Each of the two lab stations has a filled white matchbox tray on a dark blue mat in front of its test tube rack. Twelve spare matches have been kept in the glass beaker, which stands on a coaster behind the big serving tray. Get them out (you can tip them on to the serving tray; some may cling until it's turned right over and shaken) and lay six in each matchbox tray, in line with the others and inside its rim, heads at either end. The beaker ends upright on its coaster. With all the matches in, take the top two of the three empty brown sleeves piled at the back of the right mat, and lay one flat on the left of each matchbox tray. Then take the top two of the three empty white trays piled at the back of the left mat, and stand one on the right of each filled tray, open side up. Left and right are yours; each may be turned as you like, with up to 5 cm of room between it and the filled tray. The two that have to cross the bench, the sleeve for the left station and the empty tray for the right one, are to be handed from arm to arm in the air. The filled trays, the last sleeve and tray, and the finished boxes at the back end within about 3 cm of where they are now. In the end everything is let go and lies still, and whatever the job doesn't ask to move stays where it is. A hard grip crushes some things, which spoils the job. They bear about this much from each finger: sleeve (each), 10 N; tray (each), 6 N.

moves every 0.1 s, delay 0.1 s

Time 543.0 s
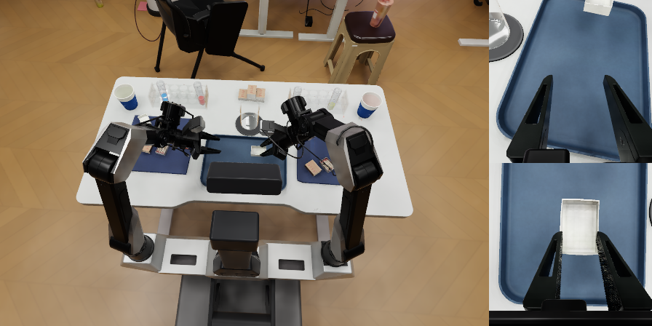C562 R518706370433574506508500600031 L476704376589545512518491402046

R539503501500513500500 L467502514493482506500
R539504500501513500500 L467502513493482506500
R539504501501514500500 L468501514494481505500
R539503500500514500500 L468501514494482505500
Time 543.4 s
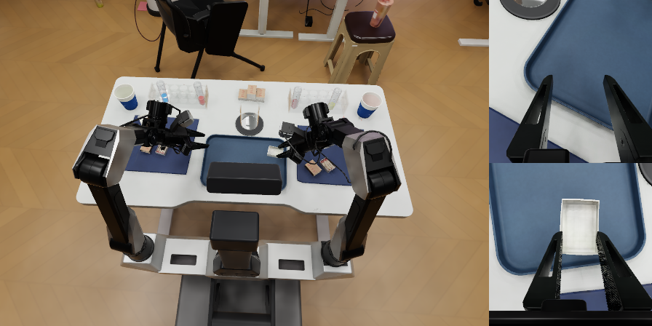C562 R532707370435574517526500597031 L464706382579554529543485411046

R540504501500513500500 L468501513494482506500
R540504501500513500500 L467502514493482506500
R539504501501513500500 L468499514494482505500
R539503501501513500500 L467500515494482505500
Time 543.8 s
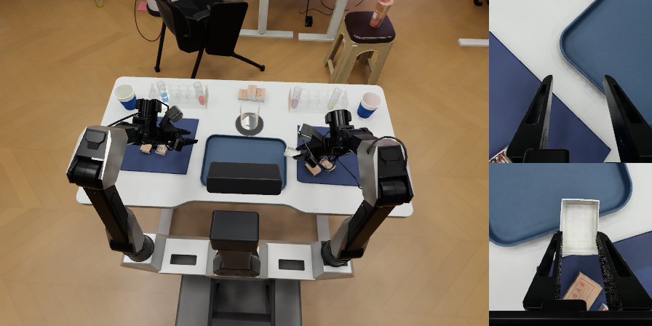C562 R547709370439574528543501590031 L452708387566564540564481426046

R539504500501513500500 L468500514494482506500
R539504501501513500500 L467501515494482506500
R539504500500513500500 L468501514494482506500
R539503501500513500500 L467502514493482505500
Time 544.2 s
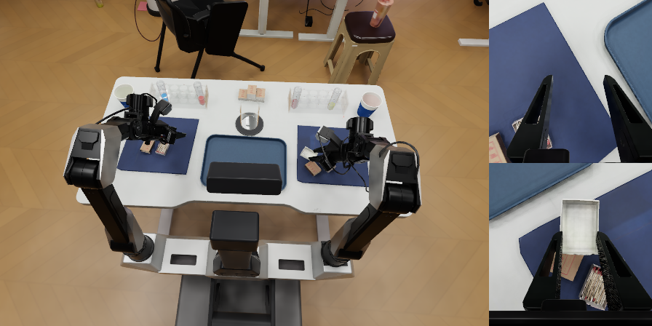C562 R562711369445574538558501582031 L440708392548573549582482446046

R539503501501513500500 L468503514493482505500
R539504501501513500500 L467503515493482506500
R539504500501513500500 L468503514493482506500
R539504500500513500500 L468502514494482505500
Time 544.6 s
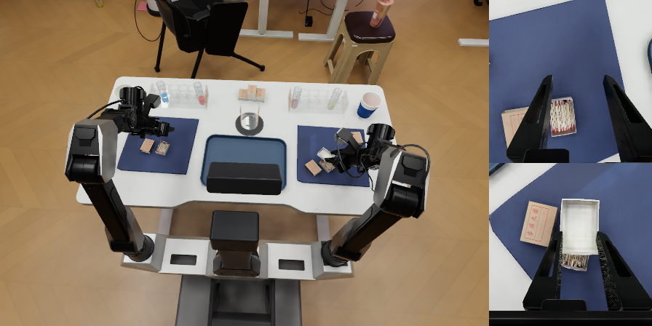C562 R577713369453574547571500570031 L428709398530581551594485469046

R539504500500514500500 L467502514494482505500
R534504501500512500500 L467503514493482506500
R528504501500509500500 L469503514493483506500
R517503501500505500500 L480502510496490503500
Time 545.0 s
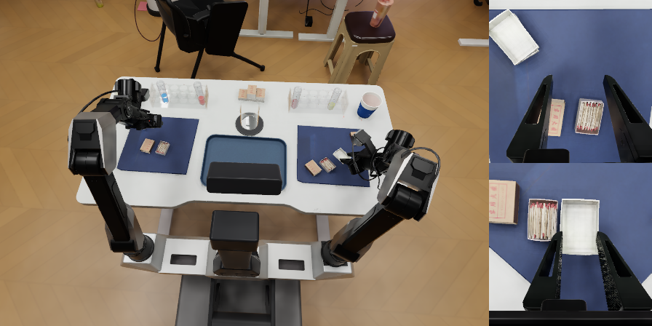C562 R590714369461574554581500558031 L416710403510587548599492494046

R508501501 L483502508497491503500
R503500501 L482502506496490503500
L483502508497491503500
L485502507497492502500
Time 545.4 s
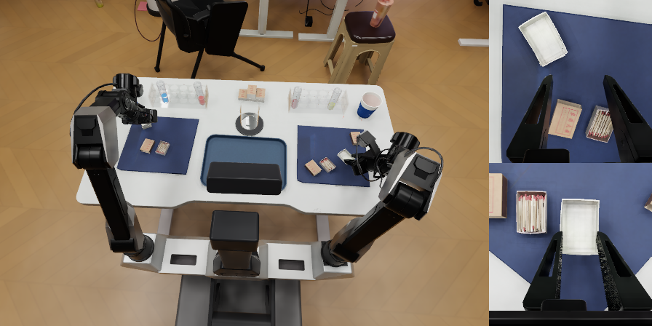C562 R592714368462574555582500557031 L410710406501589545600496506046

L490501504498495501500
L491501503499496501500
L491501502499495502500
L490501503498495502500
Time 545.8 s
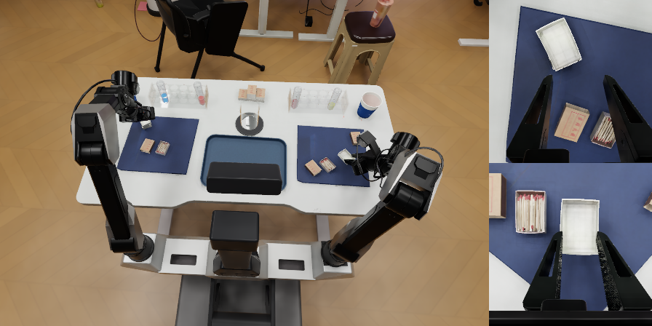C562 R592714369462574555582500557031 L407710407497590543599498512046

L491502504498495502500
L490501504498495501500
L492501502498496501500
L494501502
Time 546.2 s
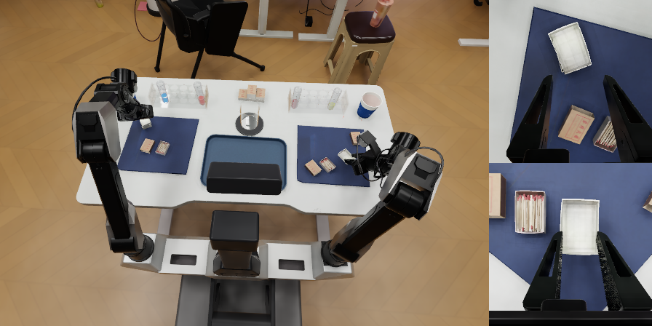C562 R592714369462574555582500557031 L404711408493591541599500517046

L497501501
L498501500
hold
hold
hold
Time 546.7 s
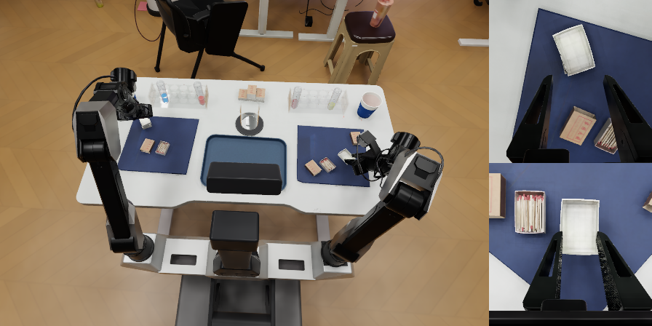C562 R592714369462574555582500557031 L404711408493591541598500518046

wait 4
R500508500 L500504502500496500500
R500517500 L500507504500491500500
R498524498 L501512506500487500500
R498525497 L502514508500486500500
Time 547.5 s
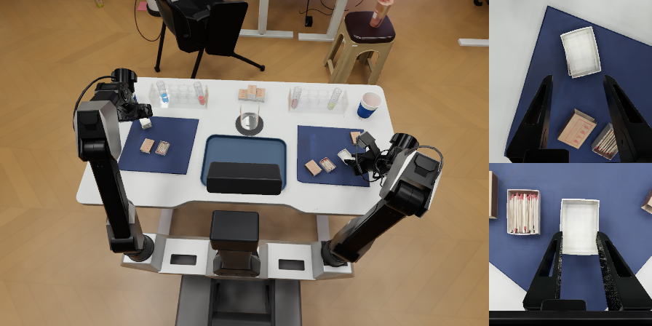C562 R592719370462574556582498557031 L402713409487591539595500531046

R498519497 L503515508500486500500
R498513497 L502515508500485500500
R499506498499500500512 L502513507500490500500
R499503498499500500512 L502511506500496500500
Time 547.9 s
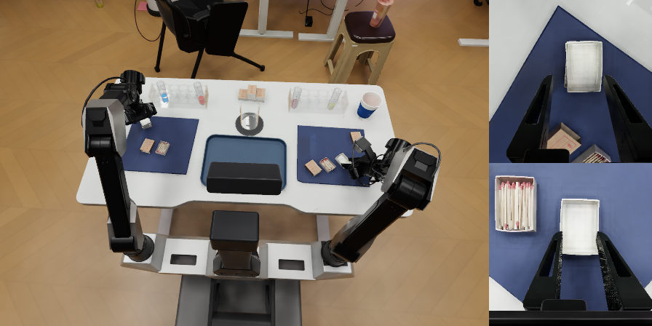C562 R592723369462574556582499557035 L402719412479591535587500550046

R499502498499500500508 L501511505
R499501498 L500511505
R499494499 L500507503
R499488499 L501504501
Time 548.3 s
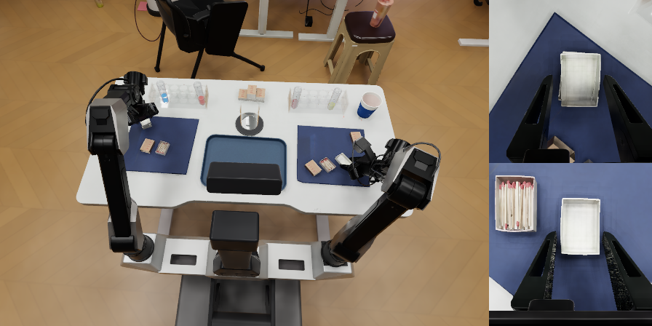C562 R592723369461574555582501557043 L402722414479591536586500551046

R500482500 L501501500500500500484
R501479500 L501500500500500500484
R503475498 L501500500500500500490
R504471496
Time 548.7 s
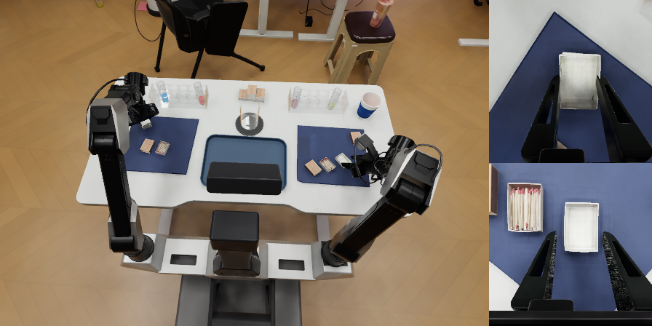C562 R592717368461575554582501557043 L402722414479591536586500551032

R507468493 L502490500
R509469490 L501480499
R509474490 L509476494501505500500
R507479492 L516475489502511500500
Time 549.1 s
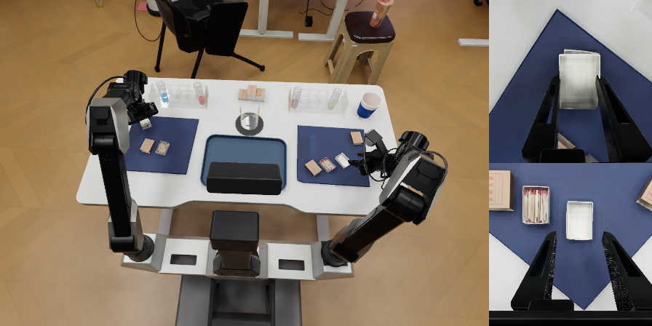C562 R595707365461575554582501558043 L402718413479591535587501550032

R504488496 L525483481501516500500
R501494499 L529493476500517500500
R500498499 L531500473500518499500
R499498499 L531501472500518499500
